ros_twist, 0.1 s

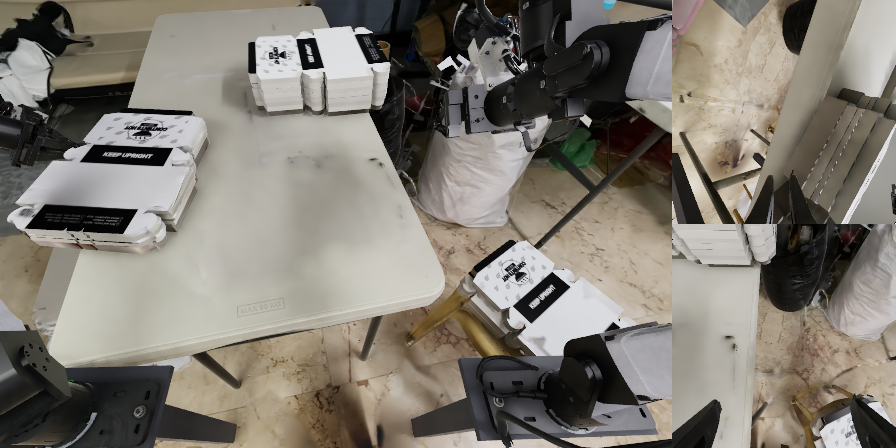R 391 -241 155, 68 12 -72, 18 -98 0, 91. L 473 512 24, 37 -59 -72, 43 -58 70, 10. Camera -44 -9 460, 59 -3 -81, -3 -100 2

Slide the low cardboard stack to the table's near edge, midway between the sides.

right_twist: {linear: {x: 0.000, y: 0.000, z: 0.000}, angular: {x: 0.00, y: 0.00, z: 0.00}}
right_gripper: {position: 0.091}
left_twist: {linear: {x: -0.003, y: -0.001, z: 0.002}, angular: {x: -0.01, y: 0.03, z: 0.00}}
left_gripper: {position: 0.000}
